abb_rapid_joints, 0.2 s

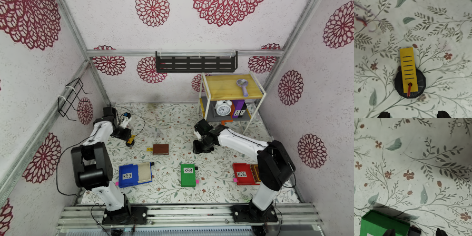R joints 36 102 73 -45 -9 26, 296 -59 88, 14 27 -95, 21 -95 -24, 41. L joints 12 101 74 -45 12 30, 391 354 112, 37 -13 -92, -35 -94 -1, 42. Camera -122 64 880, 64 -1 -77, -2 -100 0
T_ROB_R: MoveAbsJ [36.3,101.7,72.6,-45.3,-9.0,26.1], vmax, fine, tool0;
T_ROB_R: g_MoveTo 40.9;
T_ROB_L: MoveAbsJ [12.0,100.6,74.0,-44.5,11.5,30.1], vmax, fine, tool0;
T_ROB_L: g_MoveTo 42.3;

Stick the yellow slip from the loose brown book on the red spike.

T_ROB_R: MoveAbsJ [41.7,113.2,86.7,-44.7,-11.2,30.9], vmax, fine, tool0;
T_ROB_R: g_MoveTo 32.5;
T_ROB_L: MoveAbsJ [10.5,100.4,75.6,-53.5,19.5,54.0], vmax, fine, tool0;
T_ROB_L: g_MoveTo 42.5;
